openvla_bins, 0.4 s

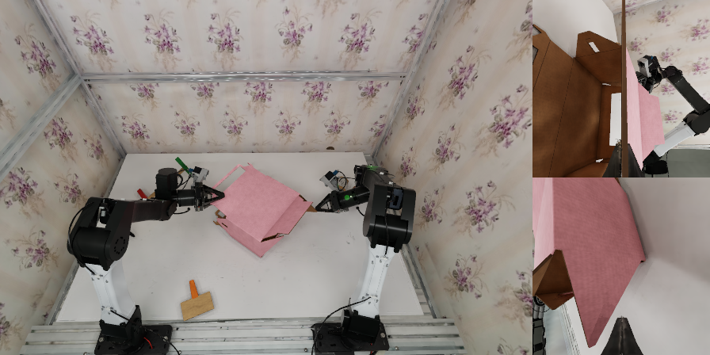R 188 111 956, -81 35 46, 54 18 82, 0. L -156 63 925, 95 -4 30, 24 -49 -84, 3. Camera 885, 1 -65 -76

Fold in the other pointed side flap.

109 139 123 129 114 107 0 128 128 128 128 128 128 0
